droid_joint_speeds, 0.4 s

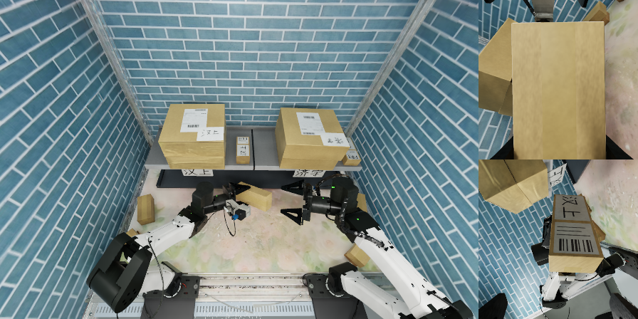R joints 16 52 41 -11 -56 94, 221 -98 276, 26 94 -22, -45 -8 -89, 93. L joints -30 75 32 31 37 69, 274 25 215, 36 -92 -16, -50 -5 -87, 62. Camera -103 70 881, 64 -2 -77, -1 -100 2

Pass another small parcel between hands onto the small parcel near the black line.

[0.01, 0.00, 0.00, 0.00, 0.00, 0.00, 0.00, -0.01, 0.00, 0.00, 0.01, -0.01, 0.00, 0.77]
